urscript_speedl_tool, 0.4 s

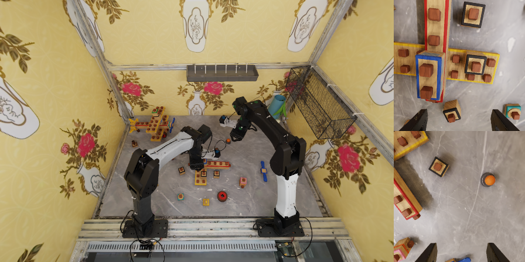R 201 702 553, -13 98 14, 50 -5 87, 47. L -5 755 419, 10 99 3, 6 2 -100, 64. Camera 882, -1 76 65, 100 2 0

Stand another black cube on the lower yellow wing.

speedl(in_tool([0.000, 0.000, 0.000, 0.00, 0.00, 0.00]), a=5) # right
rq_move(119) # right
speedl(in_tool([-0.126, -0.034, -0.021, 0.04, 0.21, -0.40]), a=5) # left
rq_move(72) # left
